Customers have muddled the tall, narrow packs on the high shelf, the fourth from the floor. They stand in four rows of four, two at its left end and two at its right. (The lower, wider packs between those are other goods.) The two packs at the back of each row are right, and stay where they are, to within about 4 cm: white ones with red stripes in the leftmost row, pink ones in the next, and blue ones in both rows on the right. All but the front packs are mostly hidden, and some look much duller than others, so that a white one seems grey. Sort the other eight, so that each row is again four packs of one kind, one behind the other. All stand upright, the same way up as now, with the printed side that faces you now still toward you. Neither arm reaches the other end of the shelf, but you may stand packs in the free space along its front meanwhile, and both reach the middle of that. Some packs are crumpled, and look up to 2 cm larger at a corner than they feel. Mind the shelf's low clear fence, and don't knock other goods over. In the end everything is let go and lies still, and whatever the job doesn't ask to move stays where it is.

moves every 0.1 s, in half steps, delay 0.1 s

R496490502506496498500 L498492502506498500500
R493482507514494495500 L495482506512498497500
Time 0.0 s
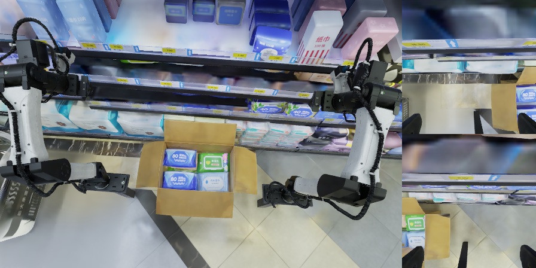C567 R606665354502589546600501493094 L390664369505588547600499492094

R485462511526494496500 L489464513526498496500
R479442516540496495500 L485446517538498495500
R473424518550498496500 L488428519550502494500
R470414523556498497500 L492412521558506495500
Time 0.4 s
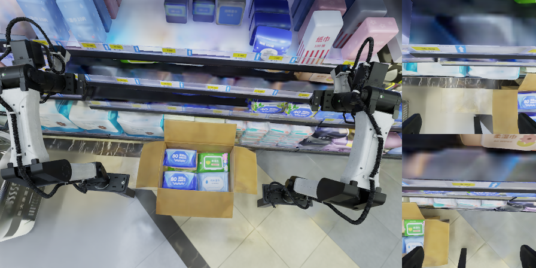C567 R605662355504584554600499495094 L387661371503585553600499496094

R470412529558502499500 L494406527560508495500
R471412533558502501500 L494406531562510497500
R473410534558504501500 L495406533562510497500
R477406534560506501500 L494404531562510497500
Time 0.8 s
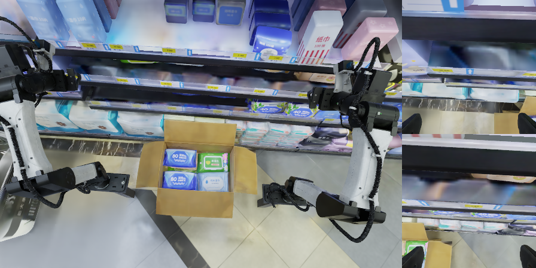C567 R600652357503568573600499497094 L384652373504570572600498497094

R481402532562508499500 L494396531564510499500
R482398530564508499500 L496392528566510499500
R484392529566508499500 L496390526566510499500
R486388527566508501500 L496388524566510499500
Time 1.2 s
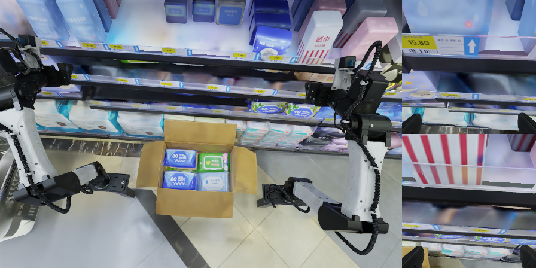C567 R595643360503549587600499497094 L380643377504551586600497497094

R486384527568510500500 L496382522568510498500
R486382523568510500500 L498382520568510500500
R486380519570510500500 L497378516568508500500
R487376517570510502500 L499374512570508502500
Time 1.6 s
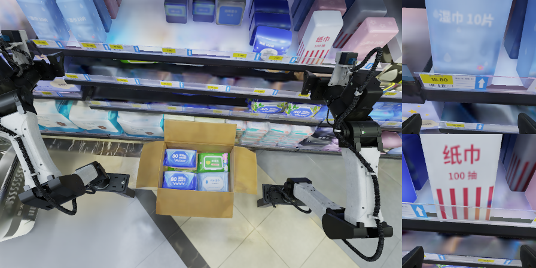C567 R591635364504529596600498497094 L377635381505531595600496496094

R489376513570510502500 L499374508568508502500
R491376507568508502500 L498376502566508503500
R494390500560508503500 L502388496558506503500
R498402494550508502500 L505406494548506504500
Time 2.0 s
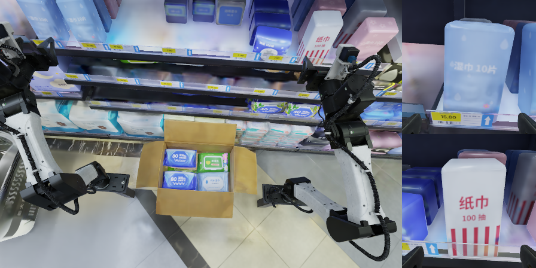C567 R587625368505504600600499495094 L374624386505506600600495495094

R501424492538506501500 L507432491535506505500
R505446492526506500500 L509450491522506504500
R505466494516504499500 L507466491514504503500
R503476494512504499500 L507478493510504503500
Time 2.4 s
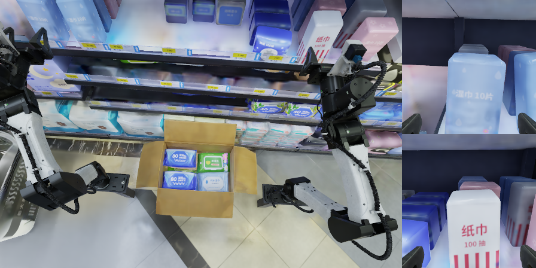C567 R586616369507487599600501493094 L374615386506489599600497494094

R502480496510504499500 L506480496508504503500
R502480496510504499500 L506482496508504503500
R502484496508502499500 L506486496506504502500
R502490498 L504492496
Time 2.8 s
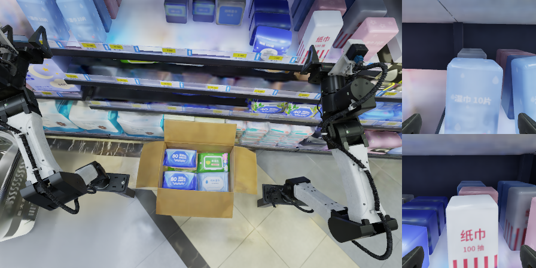C567 R586614368508483598600500492094 L374613385507486599600498493094

hold
hold
hold
hold
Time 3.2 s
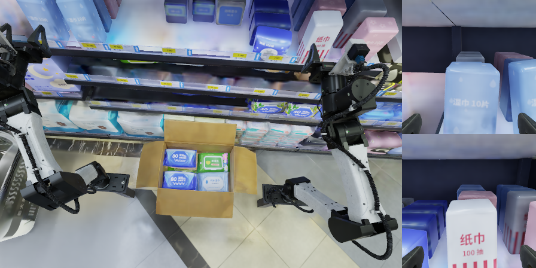C567 R587613368508481598600500492094 L375612385508484598600498492094

hold
hold
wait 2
R501512508 L499510510
R501522518 L500518522
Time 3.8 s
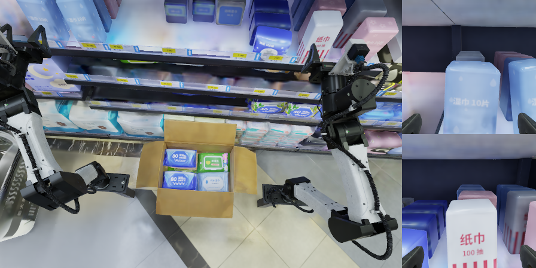C567 R587613368508482598600500492094 L375613385508485598600498492094

R502530526 L501526532
R502528530 L501526540
R503514540 L502518550
R506498548 L501504556
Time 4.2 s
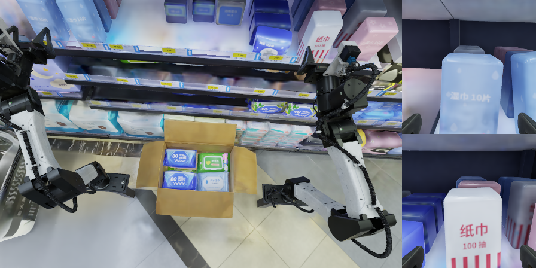C567 R587619372509484598600500491094 L375617389510486599599496490094

R501488534504496502500 L497494540504494504500
R497482516506494502500 L496486522504492506500
R496466496510494503500 L496472504509492507500
R497462492510494503500 L500468498511494507500
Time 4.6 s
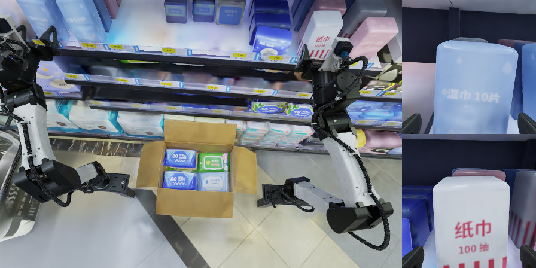C567 R587623378510487599599499490094 L375621395509489599599494490094

R497464492510494503500 L502468498511496507500
R497466492508494503500 L502470500509496507500
R498468504508496503500 L503474510506496505500
R499476516506496503500 L504480522504498504500
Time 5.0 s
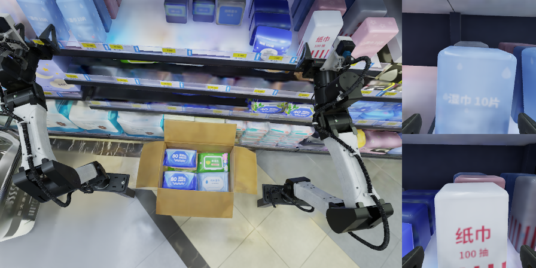C567 R587621378509484598600499491094 L375619395508486599600497491094

R501492532 L501494534
R501506540 L497506540
R499506538 L495508537
R500500522 L496504524
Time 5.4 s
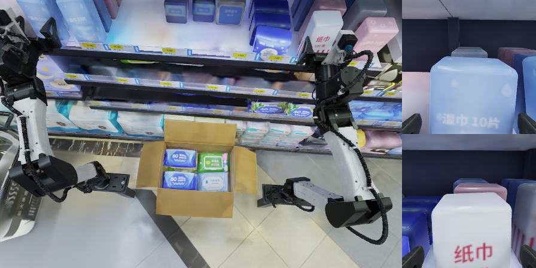C567 R588619382508483598600500492094 L376617399509485599600498491094

R499494516 L497498516
R501492514 L501496516
R502494520 L502496520
R502500524 L502500522
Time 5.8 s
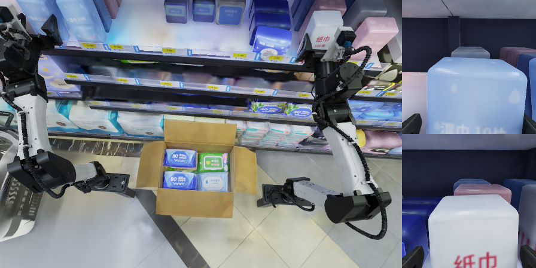C567 R588618384508482598600500492094 L376617402508485599600498491094

R502502524 L500504524
R501502518 L499504518
R501500512 L497502512
R500500506 L497502508
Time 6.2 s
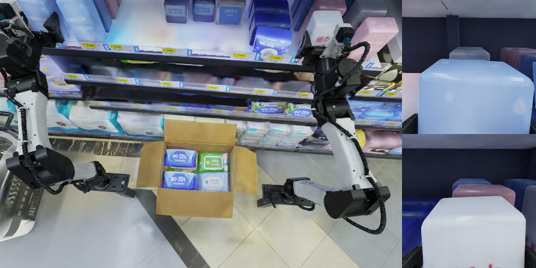C567 R588619387508483598600500492094 L376617405508485599600498491094

R500500506 L498500506
R500500506 L498502506
R500502506 L498504506
R500502504 L498504504
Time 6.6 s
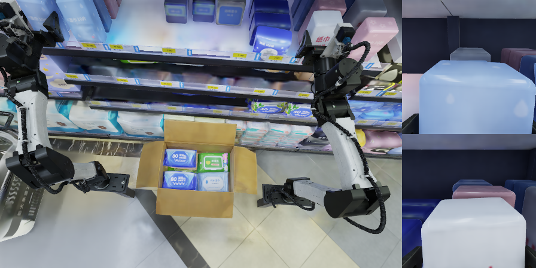C567 R588618387508482598600500492094 L376617405508485599600498492094

hold
hold
hold
R500500500500500498493 L500498500500500500493
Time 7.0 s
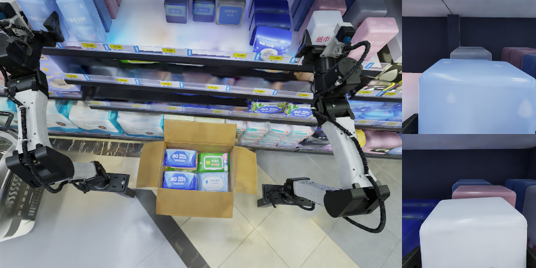C567 R588618388508482598600501492094 L376617406508486599600498492094

R500500500500500498493 L500498498500500502493
R500498498500502498486 L500498498500500502486
R500498498498502498486 L500498496500500500486
R500480496502502498486 L500480496502500500486
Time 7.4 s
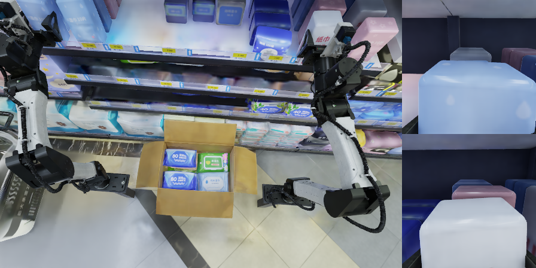C567 R588618388508482598600501492083 L376617406508485599600498492084

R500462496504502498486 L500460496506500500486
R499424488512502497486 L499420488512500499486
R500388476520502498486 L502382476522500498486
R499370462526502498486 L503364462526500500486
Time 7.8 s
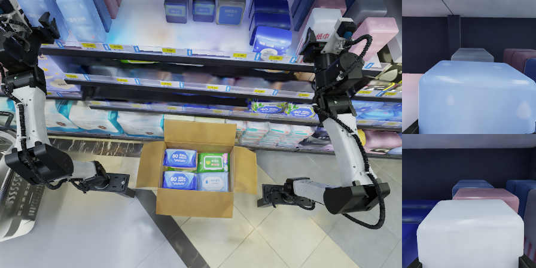C567 R588617389508484598600501492071 L375616407508487599600498492076

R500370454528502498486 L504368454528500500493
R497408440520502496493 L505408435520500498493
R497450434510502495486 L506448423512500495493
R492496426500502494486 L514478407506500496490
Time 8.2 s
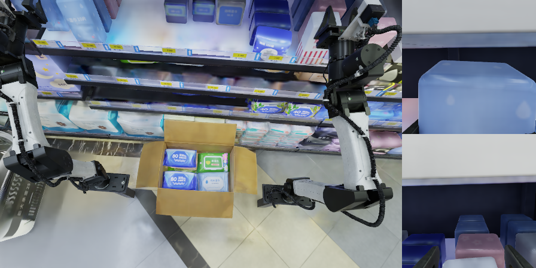C567 R588596383508469595600503493063 L376598403508476597600500492076

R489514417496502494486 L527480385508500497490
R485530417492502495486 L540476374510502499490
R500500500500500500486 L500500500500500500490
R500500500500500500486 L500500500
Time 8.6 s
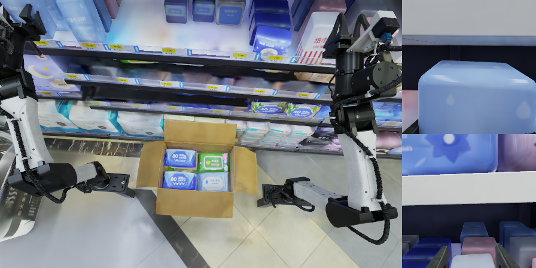C567 R587590369506462593600504496043 L379598391506476597600498493076

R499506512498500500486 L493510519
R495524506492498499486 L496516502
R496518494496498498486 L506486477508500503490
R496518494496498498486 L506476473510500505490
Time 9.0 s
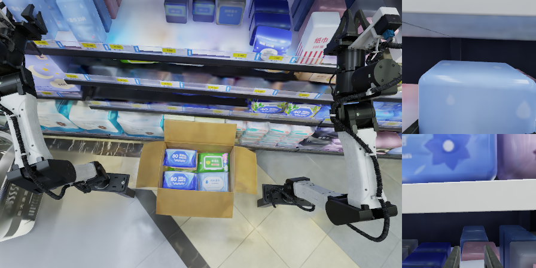C567 R587589371506461592600504495021 L377602396506482598600496493076

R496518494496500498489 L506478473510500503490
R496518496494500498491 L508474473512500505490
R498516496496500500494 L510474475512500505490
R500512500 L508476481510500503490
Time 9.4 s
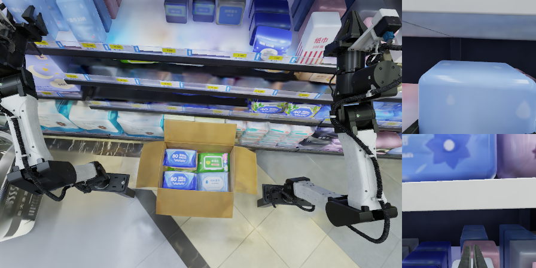C567 R587589370506461592600504495002 L377601395506481598600496493076

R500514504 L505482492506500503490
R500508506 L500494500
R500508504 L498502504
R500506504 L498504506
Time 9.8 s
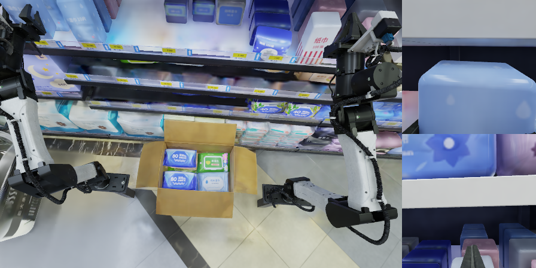C567 R587590370506462592600504495000 L378598392506476597600498493076

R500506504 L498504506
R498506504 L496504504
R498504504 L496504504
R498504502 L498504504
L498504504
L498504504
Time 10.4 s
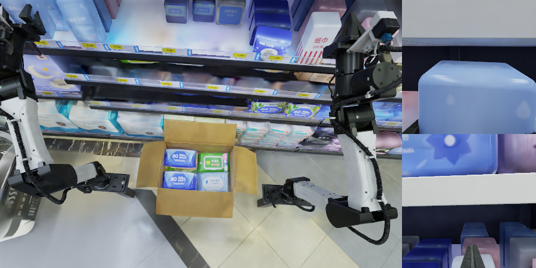C567 R587590370506463593600504495000 L378598392506476597600499493076

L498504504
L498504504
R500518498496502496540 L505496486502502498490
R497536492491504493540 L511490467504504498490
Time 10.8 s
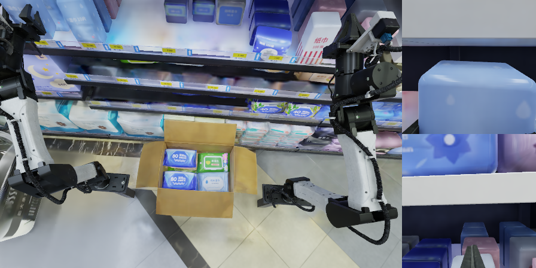C567 R587591370506463593600504495008 L378598392506476597600499493076

R495560484485504493540 L520490454506504498490
R496570472486504495540 L529488441506504498490
R500562470488504497540 L533490439506504498490
R502562470488506497528 L542496446504504496490
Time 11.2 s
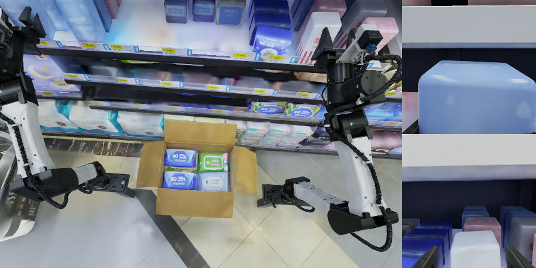C567 R585601369505470595600502495066 L379598389507475597600499493076

R500566474486506499512 L549510458500502494490
R498562478486506499500 L546522472495502492490
R503550482490506499500 L551526482493498493490
R505534484492506499500 L555528487494492495490
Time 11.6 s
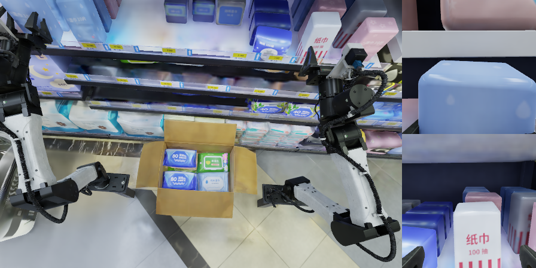C567 R584614365506480598600501494093 L389594381512470595599500488076

R505526486494504498500 L559526491492490497490
R505512490 L559526491492488497490
R505502492 L553522492494482498490
R504496496 L557522491494482498490
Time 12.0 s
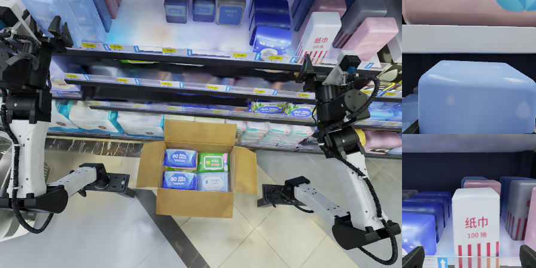C567 R584618364508484598600500492093 L404596380516471594599499483076

R504494496 L529520492496482500490
R504492496 L528518494496480500490
R504492496 L534516495496480500490
R504492496 L560512493498486498490
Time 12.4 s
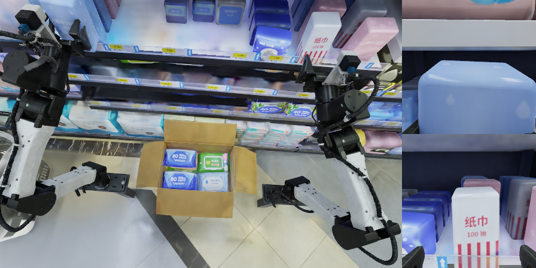C567 R584619364508484598600500492093 L414597379514473595599500486076

R504492496 L570512502500488498490
R502494496 L567512515500484498490
R502494498 L555510530500484498490
R502496498 L543504539502486498490
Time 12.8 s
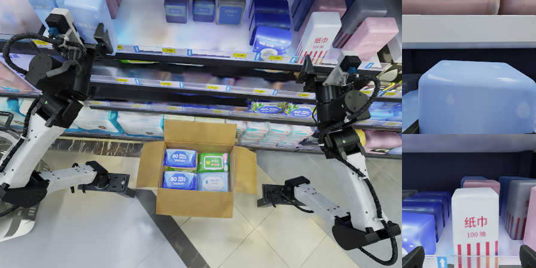C567 R584618363508484598600500492093 L428598377513474596599500486076

L530496554504488498490
L527484560508492495490
L518474547509498493490
L516480551509500493490
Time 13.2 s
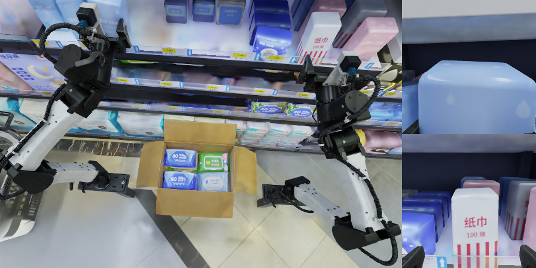C567 R584618363508484598600500492093 L437603387509477597600503491076

L513484559507500493490
L517482555507502493490
L523498560505506494490
L527512562502510494490
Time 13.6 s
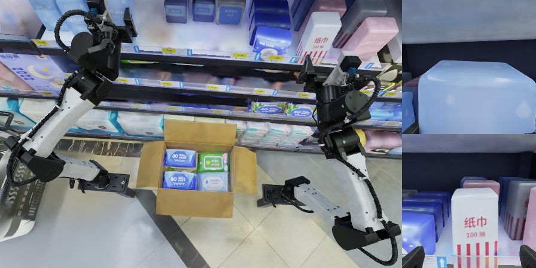C567 R584618363508484598600500492093 L440604398505477597600503495076

L525516566502510494490
L524520570498510494490
L524522568496510494490
L521518560495508492490
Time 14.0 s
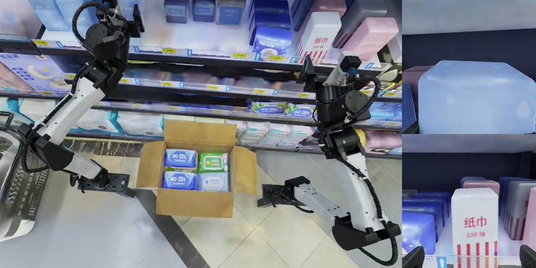C567 R584618363508484598600500492093 L443610410505480598600503495076

L516510543496508494490
L515510535496508494490
L513512531496508496490
L511514531496508496490
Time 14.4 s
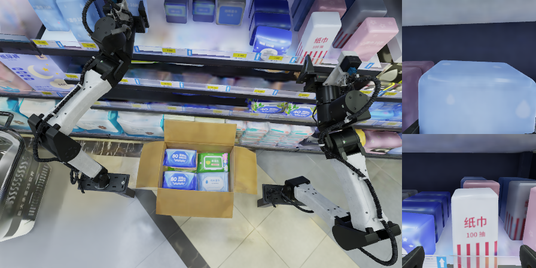C567 R584618363508484598600500492093 L445612417505482598600502495076

L513518531494508498490
L512516527494508498490
L512516519496506498490
L507516513496506496490
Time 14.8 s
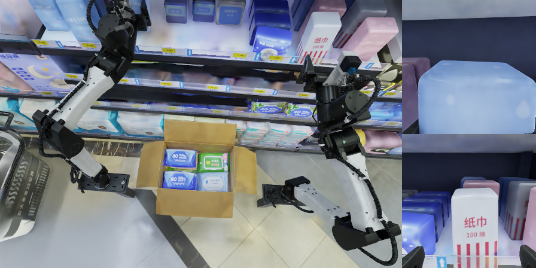C567 R584618363508484598600500492093 L446615421506484599600501494076

L505518510496506496490
L505522512496506496490
L507524511496506498490
L507524511496506498490
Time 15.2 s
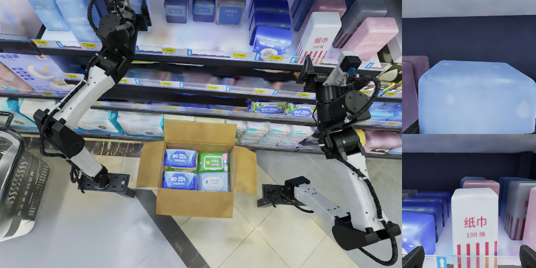C567 R584618363508484598600500492093 L446615422506484599600501494076

L509524511496506498490
L507524511496506498490
L507524511496506500490
L507524511496506500490
L507522509
L507516507
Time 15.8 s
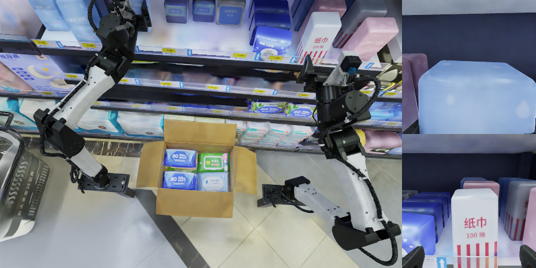C567 R584618363508483598600500492093 L446617422507485599600500493076

L504508504
L504508502
L502508502
L502506502
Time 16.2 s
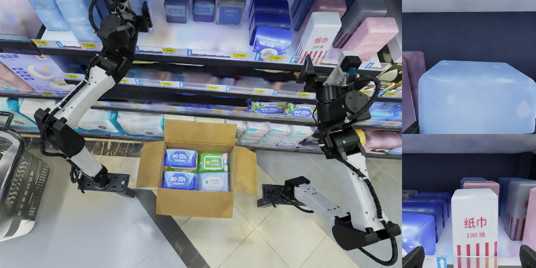C567 R584618363508483598600500492093 L447617423509485599600500491076

L500506502
L500506502
L500506502
L500506502
L500506502
L500506502
L500506502
L500506502
R503500514 L500506500498500500520
R506500526 L500506498498500500520
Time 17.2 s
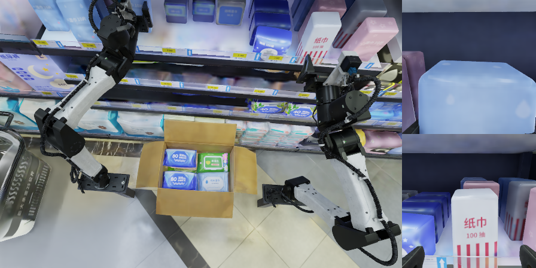C567 R584618363508483598600500492093 L447617423509485598600499491076

R505502538 L500506498498500500514
R508502546502498500500 L500506498
R502500548 L497504488
R498494546504492502500 L496502478
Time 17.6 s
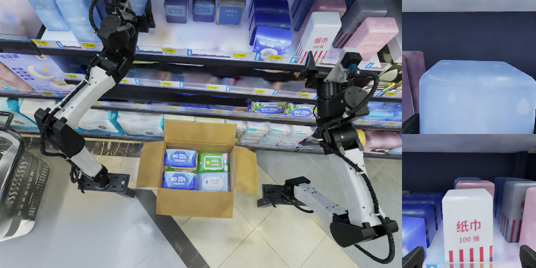C567 R587619368512484598599500488093 L447618423509485599600499491093

R494490549504492502500 L492496456
R494482551506490502500 L488478431
R493480537506492503500 L482470407
R492482521506492503500 L484470397
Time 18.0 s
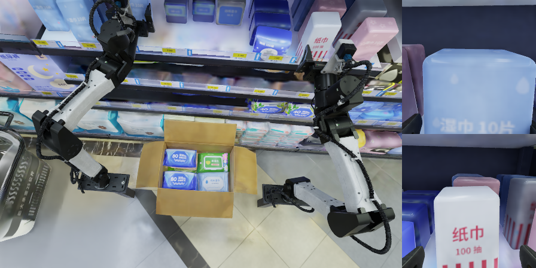C567 R588621376512485598599498488093 L446621419510487599600500490093

R491482507506492503500 L475470392
R490482503504492504500 L463474393502492500500
R490486505504492504500 L461480411500492500500
R490488505502492504500 L457484413500492502500
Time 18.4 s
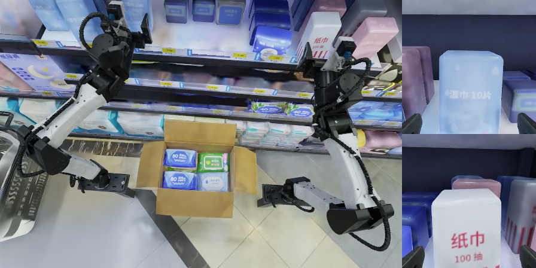C567 R588620377511483598599499488093 L445618405512485598599499488093

R492492505502492502500 L453492416498492502500
R495498506 L450500408496492504500
R498502504 L460496429496492504500
R499502512 L441496445496492504500
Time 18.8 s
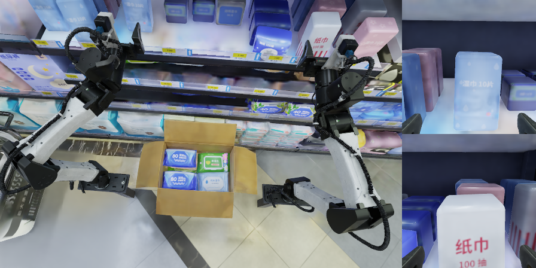C567 R587618377508482598600500492093 L441616393511483598599498489093

R502500520 L426504458494492504500
R504498520 L433516467493494507500
R504498522 L424510476494498504500
R504496522 L422506484494502504500
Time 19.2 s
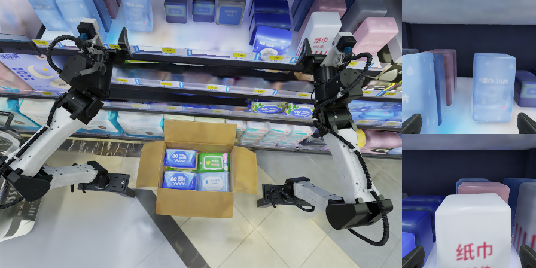C567 R586619380507483598600500493093 L432616388507483598600498493093

R504494526 L413512493492504505500
R504496520 L443512491492506503500
R504498520 L449512488494510502500
R504496522 L447514490494512502500
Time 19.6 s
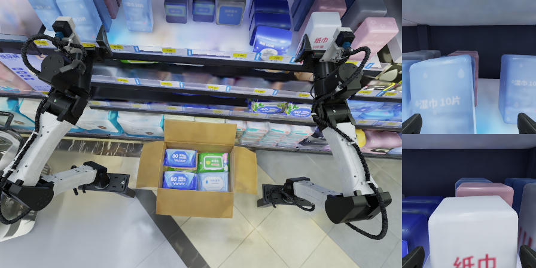C567 R587619384507483598600500493093 L416615388502483598600499498093

R504494526 L427514492494510500500
R504496522 L447508486494510500500
R503498512 L457506485496514498500
R502496502 L453506486494514498500
